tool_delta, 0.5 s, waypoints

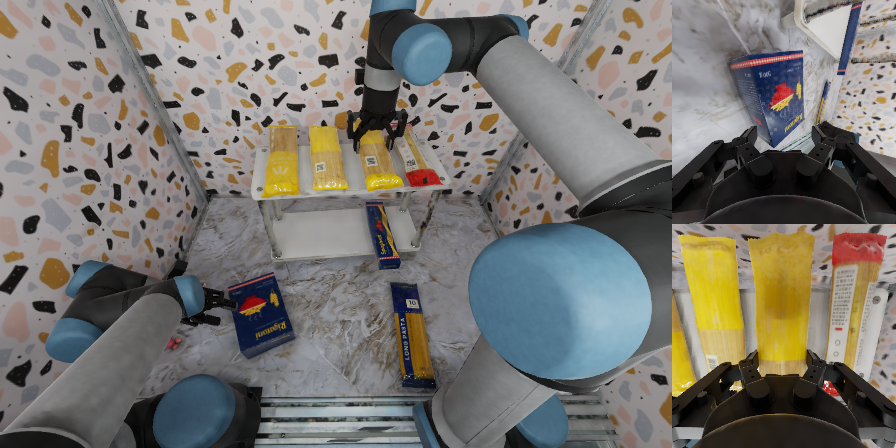R 99 393 582, 0 100 0, 100 0 10, 69. L -267 670 261, 75 66 2, 65 -75 14, 85. Camera 794, 1 77 64, 100 -2 0

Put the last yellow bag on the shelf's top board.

R537501532500499501460 L500500500500500500501
